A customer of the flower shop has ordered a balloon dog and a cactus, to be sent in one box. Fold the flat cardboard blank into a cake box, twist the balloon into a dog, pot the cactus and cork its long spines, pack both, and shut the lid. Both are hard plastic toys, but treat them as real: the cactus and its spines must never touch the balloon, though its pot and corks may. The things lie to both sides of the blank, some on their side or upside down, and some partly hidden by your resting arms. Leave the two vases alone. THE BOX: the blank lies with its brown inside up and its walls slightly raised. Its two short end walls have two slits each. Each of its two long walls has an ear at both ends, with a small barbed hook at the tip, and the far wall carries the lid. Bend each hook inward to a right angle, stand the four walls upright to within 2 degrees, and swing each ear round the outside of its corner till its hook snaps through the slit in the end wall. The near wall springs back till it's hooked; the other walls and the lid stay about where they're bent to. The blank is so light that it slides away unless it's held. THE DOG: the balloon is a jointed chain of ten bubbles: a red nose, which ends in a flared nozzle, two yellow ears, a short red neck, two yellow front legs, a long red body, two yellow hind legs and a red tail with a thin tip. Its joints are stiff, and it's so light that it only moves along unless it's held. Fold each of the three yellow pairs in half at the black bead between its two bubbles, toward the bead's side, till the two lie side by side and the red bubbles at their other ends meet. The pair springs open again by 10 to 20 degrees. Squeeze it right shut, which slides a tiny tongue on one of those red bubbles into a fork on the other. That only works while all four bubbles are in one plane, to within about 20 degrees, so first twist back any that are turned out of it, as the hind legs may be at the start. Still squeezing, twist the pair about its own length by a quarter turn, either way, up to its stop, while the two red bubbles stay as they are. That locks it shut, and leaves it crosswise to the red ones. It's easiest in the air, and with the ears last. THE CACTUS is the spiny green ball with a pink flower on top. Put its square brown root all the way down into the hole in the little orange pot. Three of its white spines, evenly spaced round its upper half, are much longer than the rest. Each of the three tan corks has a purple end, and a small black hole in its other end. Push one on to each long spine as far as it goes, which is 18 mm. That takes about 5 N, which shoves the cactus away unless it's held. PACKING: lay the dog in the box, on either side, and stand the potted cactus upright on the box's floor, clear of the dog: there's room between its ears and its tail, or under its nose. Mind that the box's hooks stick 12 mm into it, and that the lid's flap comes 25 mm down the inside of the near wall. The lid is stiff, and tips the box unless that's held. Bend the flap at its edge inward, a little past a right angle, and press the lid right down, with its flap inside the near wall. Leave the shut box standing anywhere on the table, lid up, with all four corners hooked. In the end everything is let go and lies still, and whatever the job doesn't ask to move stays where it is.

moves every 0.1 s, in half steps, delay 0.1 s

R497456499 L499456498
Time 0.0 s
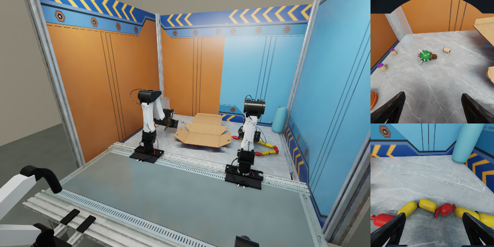C523 R620638531548541578587494450094 L472640589519542589596511475094

R497410497498500501500 L499414496
R469394475486496507460 L503390467487500500460
R445404455470492516460 L505392440477498502460
R415478421443488526460 L501456395454498509460
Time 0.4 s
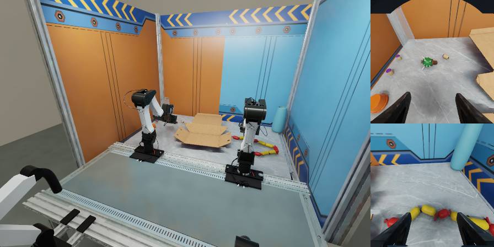C523 R618623531546540579587494452066 L472626587520540589596510474065

R403542395425488533460 L492520364435494514460
R399574380417488535460 L482558349423492518460
R401570373419490535474 L476558345424490520475
R402548375425490533491 L471542344430486518492
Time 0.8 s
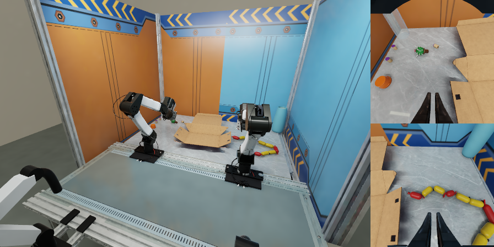C523 R604621520532565568592493463005 L476622569521561576595506469004

R401534377428492531500 L470530345434486516500
R400528375430492530500 L465524344436484518500
R403528372430494530500 L463522345436482518500
R415552382434496529500 L463520343438482517500
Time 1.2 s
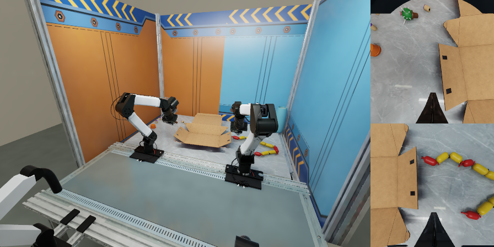C523 R587624506516587546596496474000 L477625547516583553594503467000

R428570393441498524500 L463518343438482517500
R455554421457502516500 L464538360444482515500
R477536445472504511500 L467558378448482515500
R494514466485506506500 L468550420464484513500
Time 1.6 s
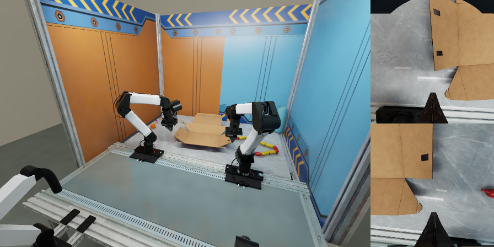C523 R577631495505597524598500479000 L476628526511595530595499468000

R499510475488506502500 L469536452475486514500
R502508476490504502500 L476512477486488509500
R502508478489504500500 L479506484492492507500
R502508478489504500500 L480504486495494508500
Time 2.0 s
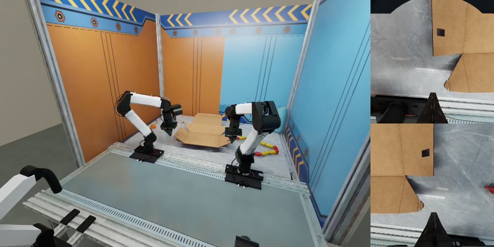C523 R576631494504597523598502478000 L475633519508598520596498472000

R502508478489504500500 L479504489495496508500
R502508478489504500500 L479504489495496508500
R502508478489502500500 L479504489495498508500
R502508478489502500500 L479504489495498508500
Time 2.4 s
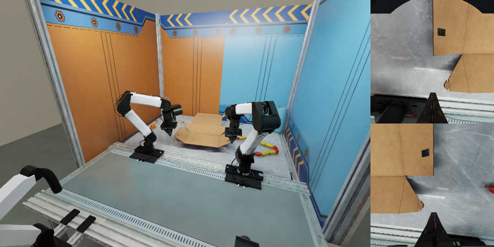C523 R576631494504597523597502478000 L475633519508598520596498474000

R502508478489502500500 L479504489495498508500
R502508478489502500500 L479504489495498508500
R502508478489502500500 L479504489495498508500
R502508478489502500500 L477504489495498508500
R503508480491502499500 L477504489495498508500
R501506485494502500500 L481504490496498508500
R501504491 L484504491496498508500
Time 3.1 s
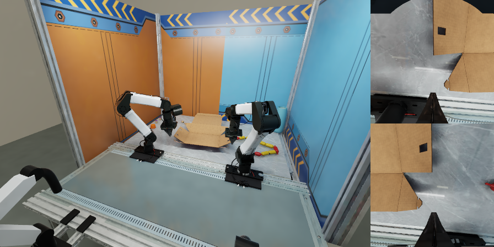C523 R576632493504598520597501477000 L475633519508598519596498474000

R500502496 L485502493496498506500
L483502494496498506500
L485502493496498506500
L485502493496500508500
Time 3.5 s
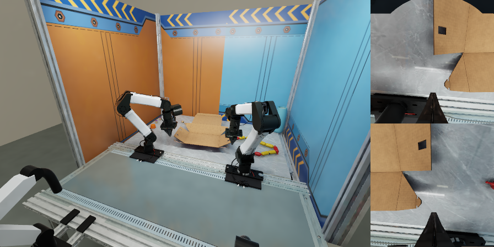C523 R576632492504598519597501477000 L475633519507598519597498474000

L485502493498500507500
L485502493498500507500
L485502493498500505500
L483502496498498505500
L483502496498498507500
L485502493498500507500
L485502493498500505500
L483502496498498505500
L483502496498498507500
L485502493498500507500
L485502493498500507500
L483502496498498505500
L483502496498498505500
L485502495498498507500
L485502493498500505500
L485502493498500505500
L485502495498498507500
L485502495498500505500
L485502495498498505500
L485502495498498507500
L485502493498500507500
L485502495498498505500
L483502496498498507500
L485502495498498507500
L485502495498500505500
L483502496498498507500
L485502495498500507500
L485502493498500507500
L483502496498498507500
L483502496498498507500
L485502495498498505500
L485502495498498507500
L485502495498500507500
L485502495498500507500
L483502496498500507500
L483502496498500507500
L485502495498498507500
L485502495498500507500
L483502496498500507500
L483502496498500507500
L485502495498500507500
L485502495498500507500
L483502496498500507500
L485502495498500507500
L485502495498500507500
L485502495498500507500
L483502496498500507500
L485502495498500507500
L486502497
L488502496
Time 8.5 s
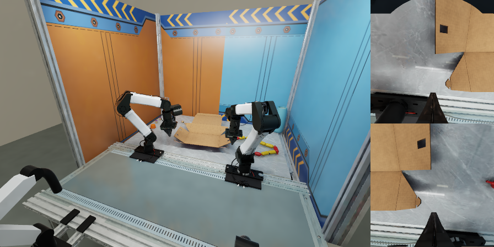C523 R576632492504598519597501477000 L474633518506598519597498474000

L488502496
L489502498
L489502498
L489502498
L489502498
L488502496
L490502497
L493502498
L496500500
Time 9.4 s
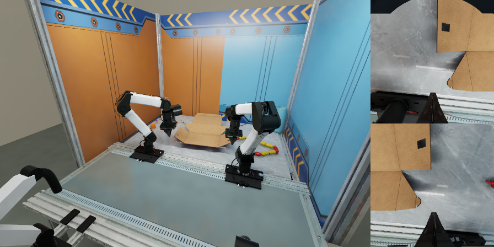C523 R576632492504598519597501477000 L474633518505598518597500475000

L496502500
R499528509 L503530503
R498556518 L511558507
R484562525 L527564505
R471550537 L547550506
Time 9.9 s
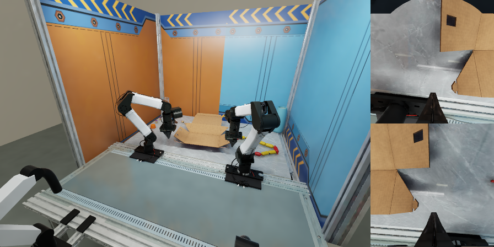C523 R576638491504599515597499476000 L472639517501599516597503474000

R460520543510498503500 L559522504505498490500
R461506538511500502500 L556508502505496490500
R464500530509502501500 L549500499504494492500
R464496529506504500500 L547496500504494494500
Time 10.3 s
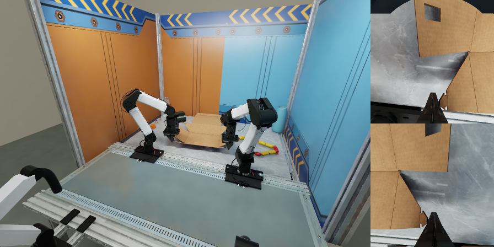C523 R571643493503599515598500479000 L478644517501599516596503473000

R474494527506504500500 L542490504504494492500
R483490530509504501500 L533488509505494490500
R493488526511504500500 L522488509505496492500
R495488526509504501500 L518490508504496494500
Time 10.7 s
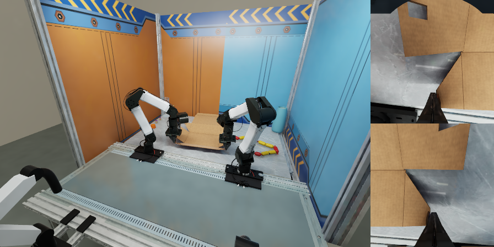C523 R568644494504599514598500478000 L482644516502599516596502474000

R516488520509502501500 L494490513504498494500
R539488513508502499500 L471490519504498494500
R547444512508500499500 L463444522504498494500
R543402507506494500500 L457404522
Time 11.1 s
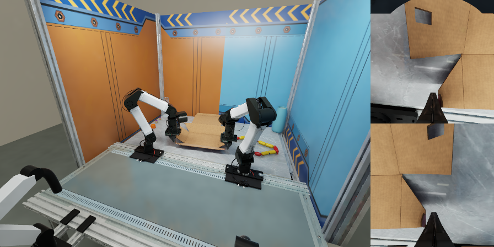C523 R572642495504599516597500474000 L481643518505598517597500476000

R533402530504490499500 L476406539
R529422553502490499500 L490426559500506504500
R528456562497490497500 L494456569496508508500
R517480540493490498500 L497478544495512508500
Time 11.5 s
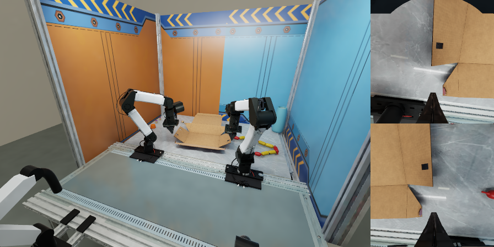C523 R578629501504598521596502473000 L478630526506598520598498480000

R514486555499492498500 L512484549499512503500
R515488567502492499500 L521488561499512498500
R521490590504494499500 L526490582499508498500
R516490577506494500500 L526490569500508496500
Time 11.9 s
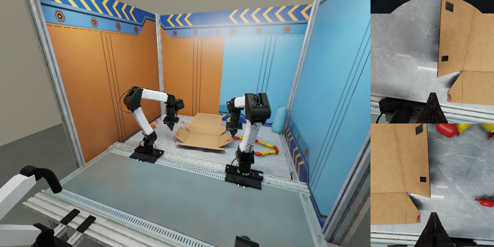C523 R581628507505598518597500475000 L477629533502599517597502478000

R514490582509494501500 L533488571504510492500
R516486588511494500500 L533486577505508492500
R520488606511496500500 L534486592504506494500
R515490586508496499500 L533488575506506493500
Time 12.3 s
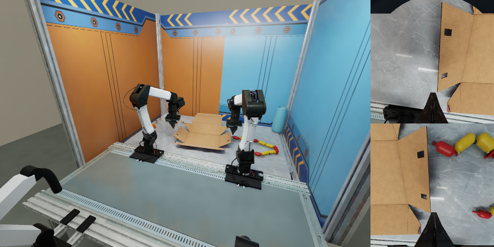C523 R584627520505598518597500475000 L479629545501599515597503477000

R515490584508494499500 L533488575506506493500
R518490587508494499500 L529488579504506494500
R523490600509496501500 L533488594504504494500
R519494578506496500500 L529490577504504494500
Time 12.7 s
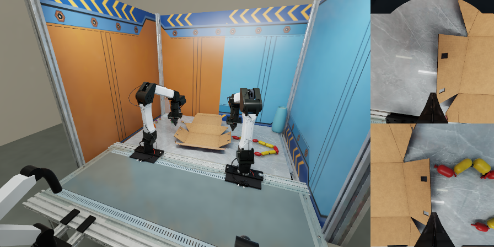C523 R587627532505598520597500475000 L483629557501599516597502476000

R518494577506496500500 L528490575504504494500
R518492581506496500500 L528488579504504494500
R521492597506496500500 L529488594504502494500
R519496574 L520492571
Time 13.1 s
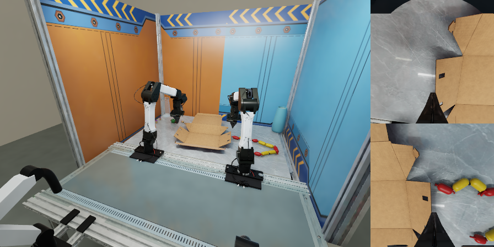C523 R590626545505597523597501475000 L487628569503599517597502476000

R517500568 L520494570
R517498568500496500500 L520492571
R519498580 L525492583
R518502566 L520494570
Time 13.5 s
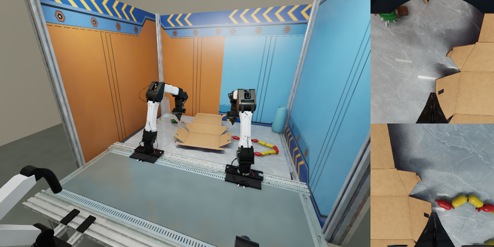C523 R593626557505597525597501475000 L490628581503598518597501476000

R514516544 L514508548
R511524528494496500500 L510518533
R507528523492496501500 L508524527
R507528525494496500500 L509522529
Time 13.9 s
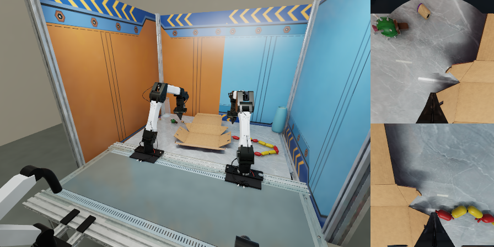C523 R595628564505597524597501476000 L491630588502599517597502476000

R506524521494498502500 L512514532
R506520517 L513508534506502493500
R507516519496498501500 L514506531506502493500
R506516517 L514506531504502494500
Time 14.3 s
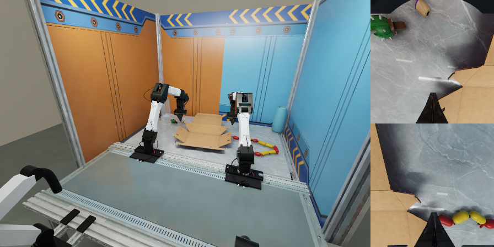C523 R595631567505598521597501476000 L491634589502599516597502475000

R505518519 L512508532505500496500
R505516513 L511506528505500496500
R504512511 L508502522505500496500
R504506509 L508498521505500496500
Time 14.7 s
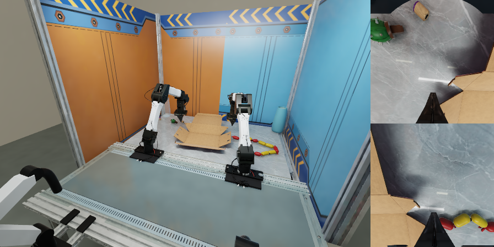C523 R595633568504598520597501476000 L492636591502599516597502475000

R504504509 L507496519505500496500
R504504509 L507496519505500496500
R504504509 L507498519505500496500
R504504509 L507496519505500496500
R503504507 L507498519505500496500
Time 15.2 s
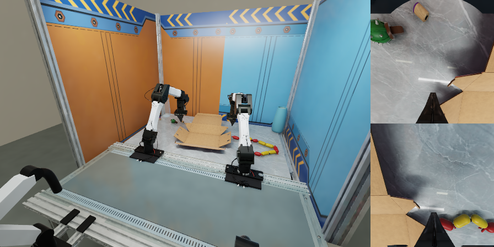C523 R596633568504598520597501476000 L492636592502599516597502475000

R501504504 L506498517
L506498517
L506498517
L506498515
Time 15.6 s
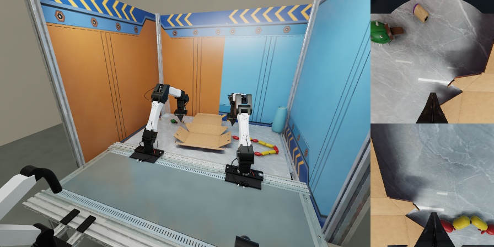C523 R596634569504598520597501477000 L492635592503599517597502475000

L506498515
L506498515
L506498515
L506498515
L506498515
L505498513
L505498513
L505498513
L505498513
L505498513
L505498513
L504498511
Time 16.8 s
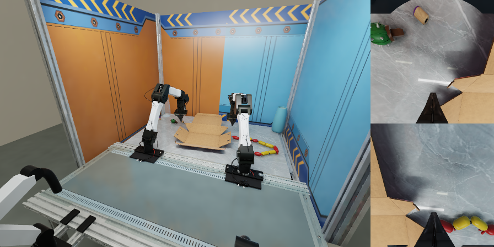C523 R596634569504598520597501477000 L492636593503598517597502475000

L503498507
hold
hold
hold
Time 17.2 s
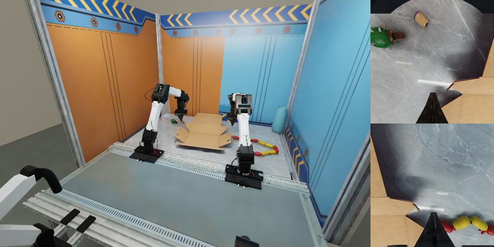C523 R596634569504598520597501477000 L493635594504598518597501475000

hold
R494528502 L506526500
R489554504 L511554500
R473558508 L524556495
R459548511 L535552485
R453526518 L539530483
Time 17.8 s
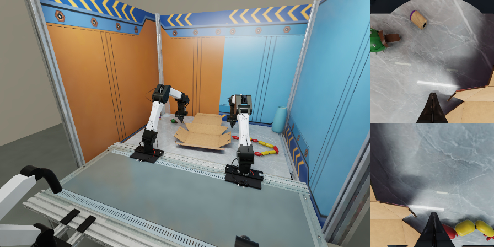C523 R595640569504598518597501477000 L494641595504598519597501475000

R452514516 L542514480
R460510513 L537506484
R466510511 L534502487
R476506511 L524502491
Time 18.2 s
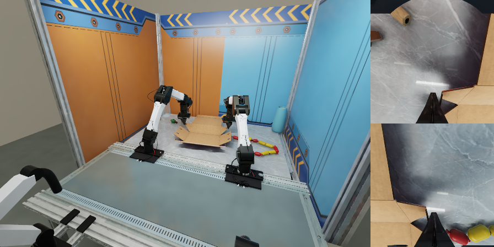C523 R589642571503598519598501478000 L500643593505598518597500474000

R484500508 L515500490
R491498505 L507500491
R491498505 L505500492
R513498500 L483500496
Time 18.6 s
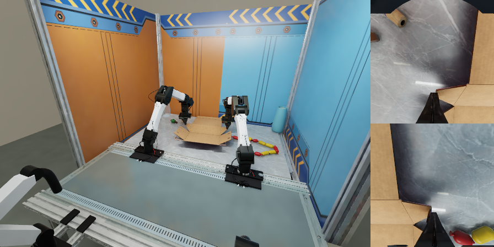C523 R587642571504598519597501477000 L502643593504598519597500475000

R536498493 L462502501
R535460485500502500532 L457464493496500501532
R533422475498502501532 L455424483496500501532
R510414452496500501521 L463414452494500502521
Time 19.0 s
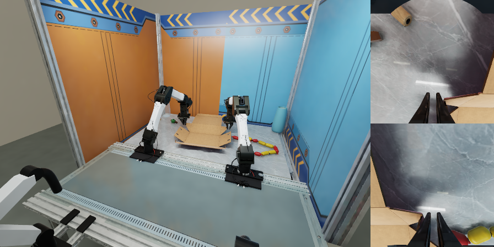C523 R591642570504598517597501476021 L498644594503599517597501476021

R487420430496498501500 L474412426496502500500
R476440413493498503500 L476430413494502500500
R472452408493498503500 L472460397488502502500
R468464409493498503500 L474480390482502504500
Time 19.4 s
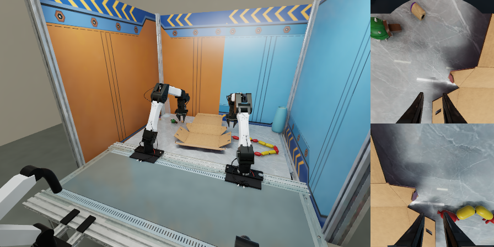C523 R592634561503599513597500475032 L493633588504599516597500475032

R467472412493498503500 L474488392482500504500
R468474414493500503500 L477484393486498503500
R470472419494502502500 L477480398488498502500
R473474423494502502500 L478480406490496502500
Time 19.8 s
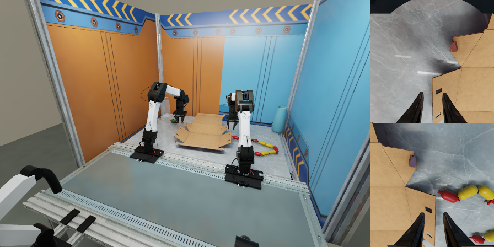C523 R588632548502600506597500477032 L490632574502600509597501474032

R477476438 L480484424490496502500
R481488449499502503500 L482498436491496504500
R484498457 L483508444493496503500
R485504461499502503500 L485512448493498503500
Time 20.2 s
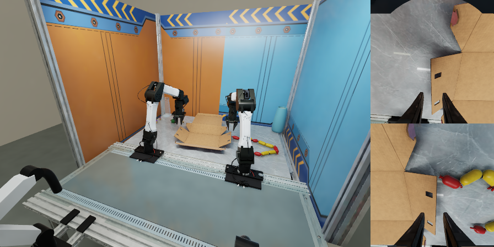C523 R586631540501600503597500477032 L489631565501600505597500474032

R485502471 L488506457
R486498480 L494502466
R487494482504502500500 L493500469
R487494482 L492502467498498501500
